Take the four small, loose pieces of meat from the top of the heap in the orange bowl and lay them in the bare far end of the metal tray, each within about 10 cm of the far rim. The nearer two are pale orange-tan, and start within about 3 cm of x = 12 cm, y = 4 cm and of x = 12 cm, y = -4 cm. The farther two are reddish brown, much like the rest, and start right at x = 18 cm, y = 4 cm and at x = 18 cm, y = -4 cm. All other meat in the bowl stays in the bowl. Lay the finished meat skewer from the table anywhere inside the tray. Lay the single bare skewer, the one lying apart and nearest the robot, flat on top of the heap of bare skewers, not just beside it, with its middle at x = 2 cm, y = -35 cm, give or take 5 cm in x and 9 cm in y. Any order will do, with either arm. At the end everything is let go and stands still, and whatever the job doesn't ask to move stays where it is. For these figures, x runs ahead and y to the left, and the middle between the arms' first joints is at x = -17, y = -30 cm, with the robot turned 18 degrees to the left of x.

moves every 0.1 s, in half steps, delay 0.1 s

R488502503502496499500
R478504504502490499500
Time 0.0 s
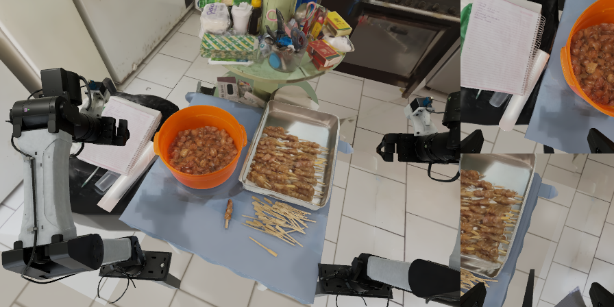C558 R609639337503587549600499495095 L419640352499588548600504495095

R455510512504482500500
R439508516508474499500
R424506520511468500500
R419504524513468501500
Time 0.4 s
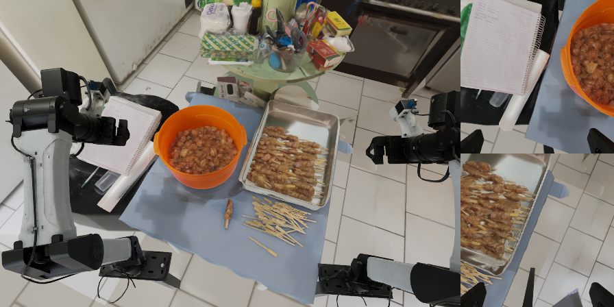C558 R600642339497588548600499507095 L419640352499588548600504495095

R418504526513466501500
R416506527514466503500
R415504530514468503500
R412504529515468505500
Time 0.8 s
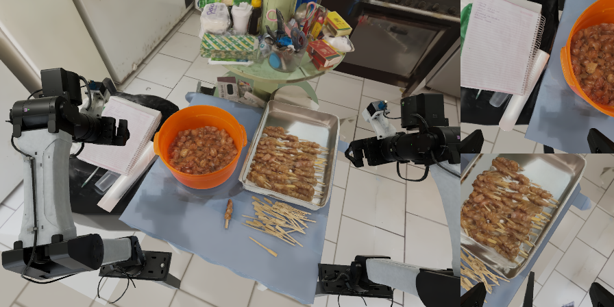C558 R587645342488586549597499526095 L419640352499588548600504495095

R411504529515468505494
R413508530513470506494
R411510531512472508491
R410512534510472509494
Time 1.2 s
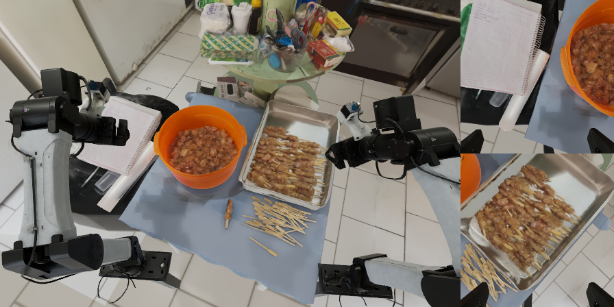C558 R573647345479584550591498542087 L419640352499588548600504495095

R408514533510474509491
R406512533510474509494
R405510532510474509492
R405510532511476511494
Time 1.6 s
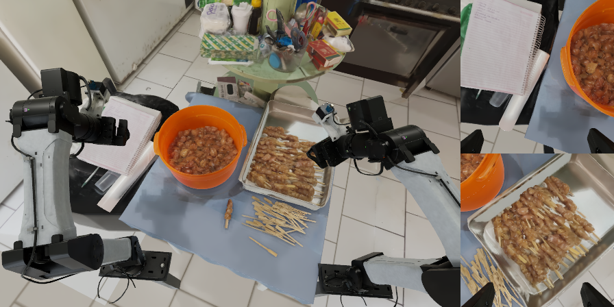C558 R560651348471582549584498554077 L419640352499588548600504495095

R405510532511478511491
R404510530509478512494
R402510531509480512492
R402508531509480512494
